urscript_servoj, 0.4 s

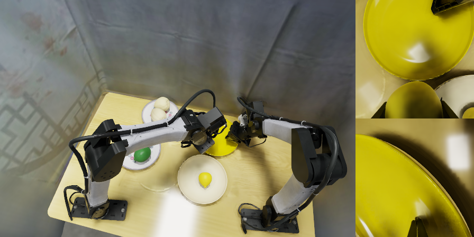R joints 10 101 51 -23 -24 35, 329 -182 17, 21 46 -86, -30 -81 -51, 0. L joints -58 111 90 -49 -9 -8, 256 -54 107, 31 -21 -93, -74 -67 -10, 53. Camera -129 24 855, 54 2 -84, 6 -100 1
servoj([0.1733, 1.7547, 0.8980, -0.3992, -0.4251, 0.6064]) # right
rq_move(255) # right
servoj([-1.0173, 1.9328, 1.5623, -0.8577, -0.1495, -0.1352]) # left
rq_move(109) # left

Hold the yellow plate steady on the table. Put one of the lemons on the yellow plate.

servoj([0.1768, 1.7708, 0.8901, -0.4077, -0.4231, 0.5997]) # right
servoj([-0.9011, 2.1011, 1.7223, -0.8162, -0.0286, 0.0046]) # left
rq_move(129) # left
